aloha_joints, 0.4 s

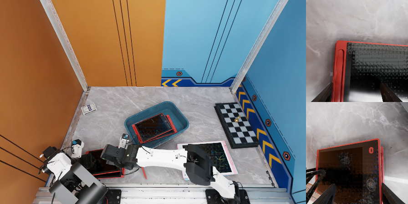R joints 77 131 112 -40 15 78, 166 236 81, 36 40 -84, 0 -90 -43, 71. L joints 55 66 31 -51 26 41, 156 395 41, 39 -21 -90, 15 -94 29, 74. Camera -126 54 875, 64 0 -77, 0 -100 0
[0.953, 1.159, 0.540, -0.887, 0.455, 0.715, 0.78, 1.349, 2.285, 1.954, -0.703, 0.258, 1.362, 0.75]

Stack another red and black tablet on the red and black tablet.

[1.031, 1.250, 0.520, -0.974, 0.435, 0.797, 0.77, 1.320, 2.288, 1.824, -0.649, 0.350, 1.336, 0.74]
